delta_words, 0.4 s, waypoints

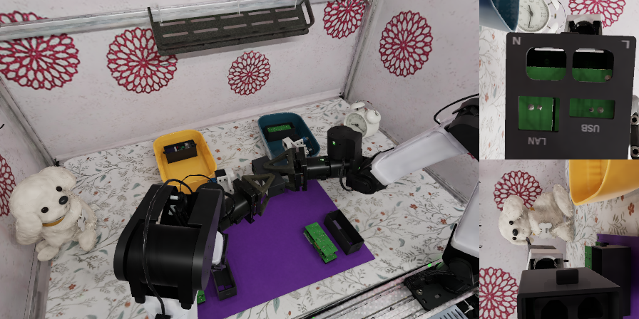R 75 511 483, -98 18 5, 18 98 5, 45. L 71 512 445, 76 1 65, 0 -100 2, 41. Camera 651, 0 69 72, 100 0 0

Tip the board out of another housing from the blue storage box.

R right 2 up 2 tipaway 0 open 23 L left 3 down 1 near 2 ccw 1 close 41
